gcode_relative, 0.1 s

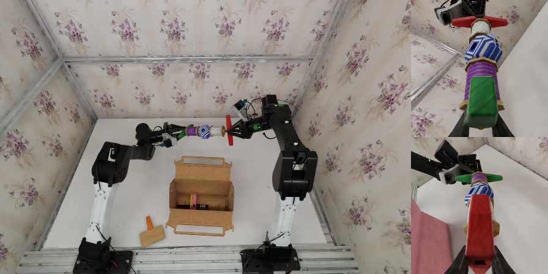R 443 -177 235, 19 84 -51, 86 -39 -33, 26. L 504 26 165, 15 -98 12, -42 -17 -89, 26. Camera -141 -57 885, 65 -1 -76, -1 -100 1

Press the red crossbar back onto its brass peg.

T1 G91 G1 X0.0 Y0.0 Z0.0 A0.0 B0.0 C0.0 S0.0
T2 G91 G1 X-0.2 Y-0.4 Z0.1 A0.0 B0.0 C0.0 S0.0
